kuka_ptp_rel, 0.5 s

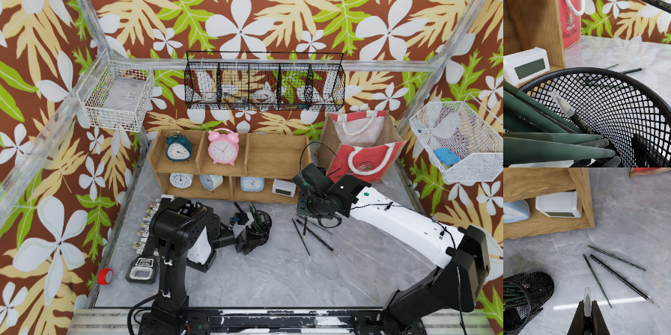R joints 44 90 80 -57 17 52, 294 -88 171, 44 4 -90, -16 -98 -13, 6. L joints -20 117 20 81 48 12, 282 66 47, 34 -92 -19, -94 -35 1, 83. Camera -124 97 872, 64 -1 -77, 0 -100 1

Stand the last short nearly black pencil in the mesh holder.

R: PTP_REL {A1 8.54, A2 -8.79, A3 -10.11, A4 17.10, A5 6.61, A6 -10.98}
R: GRIP(0.0)
L: GRIP(77.5)
